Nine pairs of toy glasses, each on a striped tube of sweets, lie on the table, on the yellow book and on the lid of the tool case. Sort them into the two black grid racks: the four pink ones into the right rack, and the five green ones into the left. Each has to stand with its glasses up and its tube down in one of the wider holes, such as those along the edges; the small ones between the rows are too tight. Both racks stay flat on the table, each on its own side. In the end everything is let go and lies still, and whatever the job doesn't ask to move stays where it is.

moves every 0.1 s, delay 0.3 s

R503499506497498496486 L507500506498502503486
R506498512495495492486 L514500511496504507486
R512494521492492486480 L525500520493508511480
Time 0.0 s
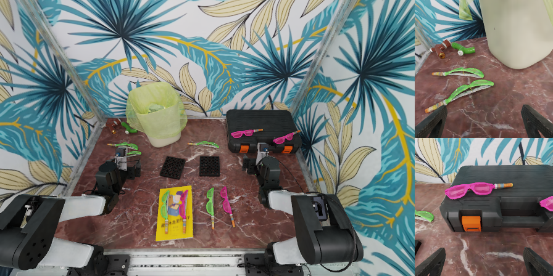C552 R560670363499537593600500501092 L415673357494537593599516500092

R514491526490489482487 L531499525491510515487
R515494525487486480480 L532502525489510518480
R515500520483484479486 L532506521487510520486
R516503516481483479479 L532509518486510521479
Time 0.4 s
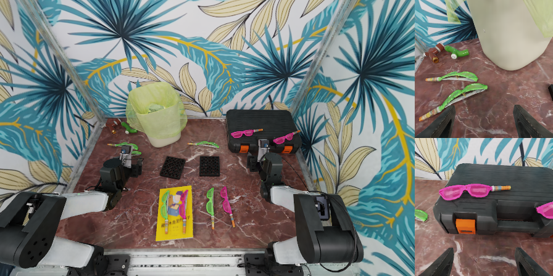C552 R563668367499540591600493504069 L421672361498540592598520494069

R516503514481482479486 L533510516485510522486
R516503512481482479480 L533510515486510522480
R517503511481482479486 L533510515486510522486
R517503510481482480493 L533511514486510523493
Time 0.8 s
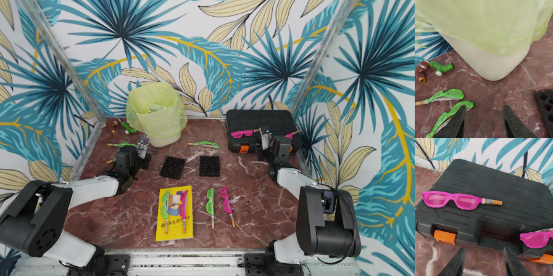C552 R571662377498552585594473519039 L435671371502549587590537477039

R518503510481483480500 L533511514486509523500
R512506504484487486500 L520510508489506517500
R512506504485487486500 L519510508490506517500
R514505505484487485500 L522510510489507518500
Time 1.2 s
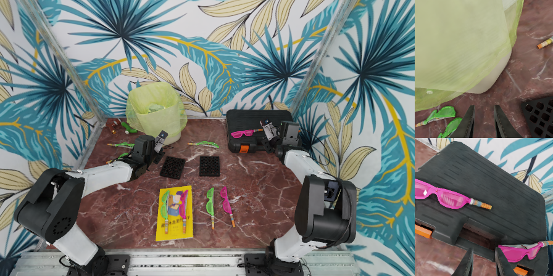C552 R578659384499564577583458536026 L449671377502558581578550462026

R513503506487489487500 L519507511492505516500
R517500508487489486500 L525506511492507516500
R519501507486489485500 L526507510490508518500
R517502507487490487500 L521506512492506515500
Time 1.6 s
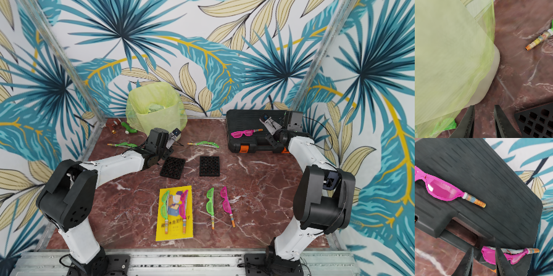C552 R582658388500572570572452550026 L457672382500564577568557453026

R520502506486489485500 L524507511491507517500
R522502505484488484500 L525509509490508519500
R518503504487490487500 L519508507492506516500
R520505501486489486500 L519511503491508517500
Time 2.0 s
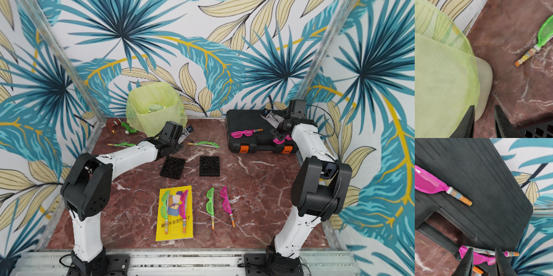C552 R586655392503577564562448559026 L466672387499568574557561445026

R521508498483488485500 L518513500489509520500
R526506501483485483500 L522512502489512521500
R528508497482483482500 L522515496489513522500
R529513488480482482500 L517519486488515523500
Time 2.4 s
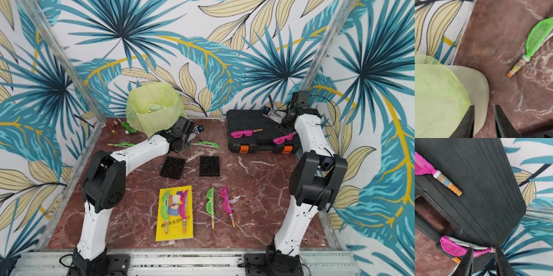C552 R592653396509581558548446569026 L475672391496571570544564437026

R528516485480481483500 L513520483488515523500
R528520482480479484500 L510521481488516522500
R528522481480478485500 L508520481489516521500
R525524483482479487500 L505521483490515519500
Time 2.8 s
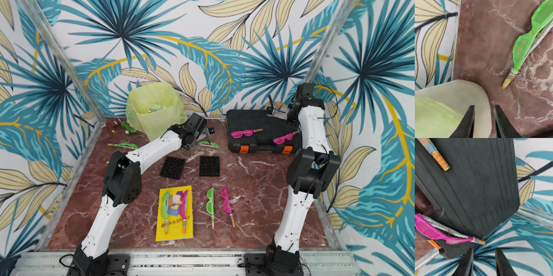C552 R602651399517585550524447582026 L485674391493576565521565427026

R521524486485482490500 L503520487492513516500
R516523488487484492500 L501519491493510513500
R511519492490487494500 L500516494495507510500
R508517495492491496500 L499514497496505507500
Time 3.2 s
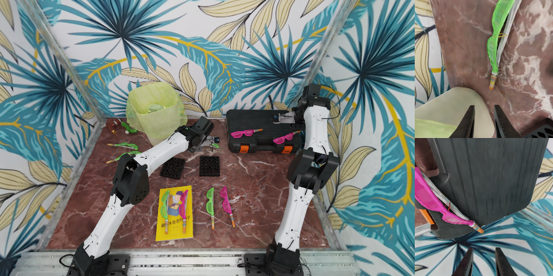C552 R610655397520588542505456590026 L488678387491579560502560420026

R506516497494494498500 L499513498497504506500
R506516498495495499500 L499513500497503505500
R506517497495496499500 L499514501498502504500
R506517498495497499500 L499514501498502504500
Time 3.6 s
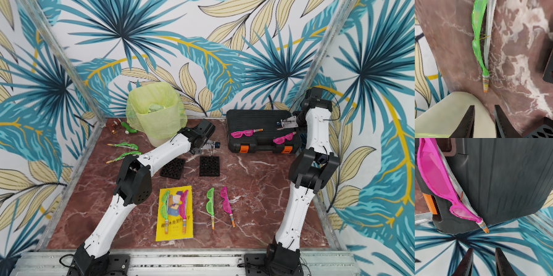C552 R614659395521590539492462592026 L489682386489581558492557418026

R505517499496497499500 L498513501498501503500
R504517499496498500500 L498511501498501503500
R503514498496498500500 L498510501
R503513497496499500500 L499508501
